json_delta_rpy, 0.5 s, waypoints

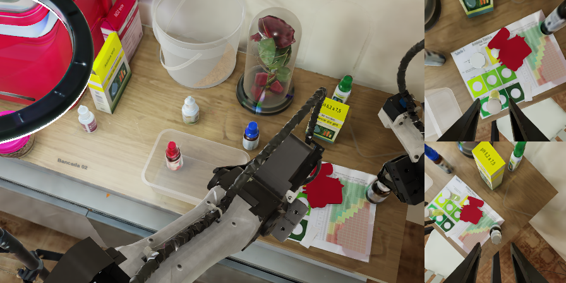R 281 -225 111, 40 12 -91, 29 -96 0, 48. L 281 -43 46, 27 -33 -90, -78 -63 0, 46. Camera 40 107 777, 45 -8 -89, -17 -99 0

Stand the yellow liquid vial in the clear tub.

{"right": {"position": {"x": 0.1, "y": 0.0, "z": -0.1}}, "left": {"position": {"x": -0.3, "y": 0.5, "z": -3.2}, "rotation": {"roll": 0.4, "pitch": 0.2, "yaw": -0.2}, "grip": 0.13}}
